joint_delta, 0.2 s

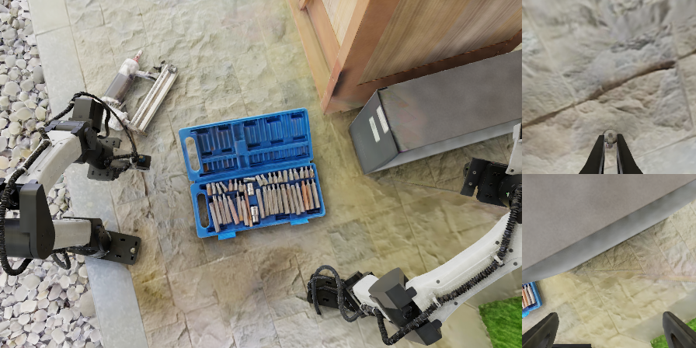R joints -41 89 111 -89 -19 -37, 268 -474 331, 50 0 -87, -1 -100 0, 94. L joints 8 82 38 -48 11 93, 193 306 26, -2 -19 -98, -99 -9 4, 11. Camera 13 -91 1136, 21 4 -98, 20 -98 0

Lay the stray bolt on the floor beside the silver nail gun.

L502507502518507508498
